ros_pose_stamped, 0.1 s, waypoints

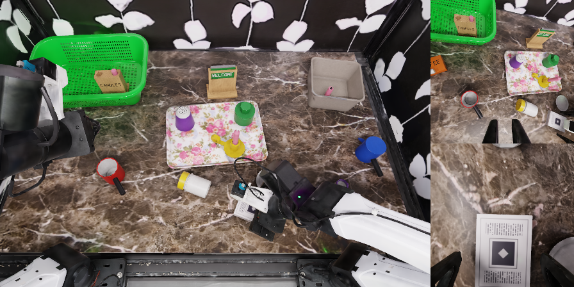R 154 -116 34, 14 39 -91, 93 -37 -1, 88. L 238 219 307, 64 -16 -75, 4 -97 24, 16. Camera -3 -2 719, 45 -1 -89, 0 -100 1
right_pose: {position: {x: 0.1537, y: -0.1165, z: 0.0344}, orientation: {x: -0.810, y: -0.547, z: -0.171, w: 0.122}}
right_gripper: {position: 0.0884}
left_pose: {position: {x: 0.2384, y: 0.2191, z: 0.3073}, orientation: {x: 0.934, y: 0.061, z: 0.336, w: 0.107}}
left_gripper: {position: 0.0158}

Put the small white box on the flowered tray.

right_pose: {position: {x: 0.1570, y: -0.1124, z: 0.0273}, orientation: {x: -0.810, y: -0.546, z: -0.179, w: 0.121}}
right_gripper: {position: 0.0892}
left_pose: {position: {x: 0.2389, y: 0.2190, z: 0.3074}, orientation: {x: 0.934, y: 0.056, z: 0.335, w: 0.109}}
left_gripper: {position: 0.0159}
